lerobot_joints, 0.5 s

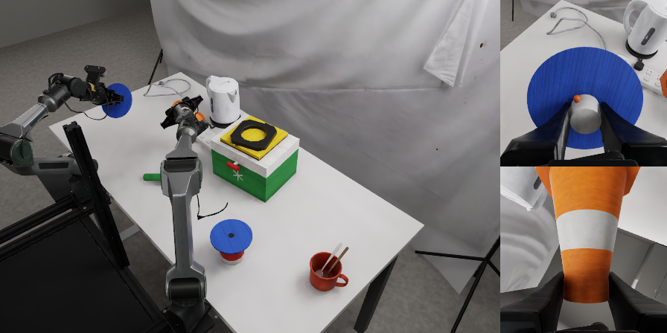R joints 35 126 -107 64 16 85, 360 239 250, 38 86 -33, -88 22 -42, 43. L joints 28 42 -43 1 48 -5, 199 405 270, 66 33 -67, 50 -86 7, 30. Camera -230 -798 1037, 49 55 -68, 75 -67 0
{"right_j1.pos": 34.7, "right_j2.pos": 125.7, "right_j3.pos": -107.4, "right_j4.pos": 63.6, "right_j5.pos": 15.7, "right_j6.pos": 85.2, "right_grip.pos": 43, "left_j1.pos": 28.0, "left_j2.pos": 42.4, "left_j3.pos": -42.9, "left_j4.pos": 0.8, "left_j5.pos": 48.4, "left_j6.pos": -5.1, "left_grip.pos": 30}

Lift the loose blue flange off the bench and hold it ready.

{"right_j1.pos": 35.6, "right_j2.pos": 132.4, "right_j3.pos": -111.1, "right_j4.pos": 61.8, "right_j5.pos": 22.2, "right_j6.pos": 100.6, "right_grip.pos": 31, "left_j1.pos": 28.0, "left_j2.pos": 42.4, "left_j3.pos": -42.9, "left_j4.pos": 0.8, "left_j5.pos": 48.4, "left_j6.pos": -5.1, "left_grip.pos": 18}
